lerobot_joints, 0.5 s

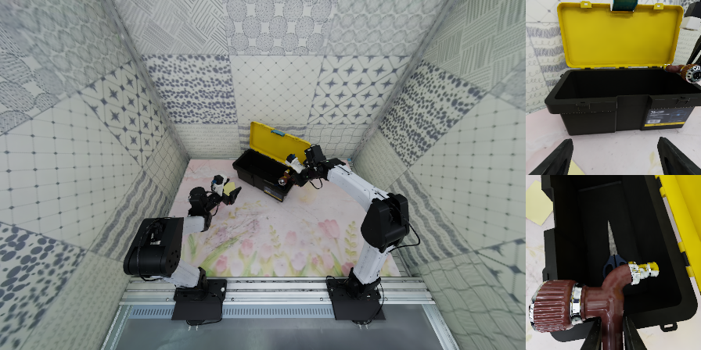R joints 18 110 94 -43 -19 -21, 445 -95 168, 37 46 -81, 72 -69 -7, 19. L joints 0 92 30 55 39 5, 405 201 173, 77 -63 -10, -63 -78 1, 79. Camera -44 61 802, 63 -1 -78, -1 -100 1
{"right_j1.pos": 18.2, "right_j2.pos": 109.7, "right_j3.pos": 94.3, "right_j4.pos": -42.7, "right_j5.pos": -18.5, "right_j6.pos": -21.4, "right_grip.pos": 22, "left_j1.pos": 0.4, "left_j2.pos": 92.2, "left_j3.pos": 30.1, "left_j4.pos": 55.0, "left_j5.pos": 38.9, "left_j6.pos": 5.4, "left_grip.pos": 90}

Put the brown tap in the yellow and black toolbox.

{"right_j1.pos": 19.9, "right_j2.pos": 119.1, "right_j3.pos": 108.0, "right_j4.pos": -39.9, "right_j5.pos": -22.3, "right_j6.pos": -25.2, "right_grip.pos": 0, "left_j1.pos": 0.4, "left_j2.pos": 92.2, "left_j3.pos": 30.1, "left_j4.pos": 55.0, "left_j5.pos": 38.9, "left_j6.pos": 5.4, "left_grip.pos": 92}
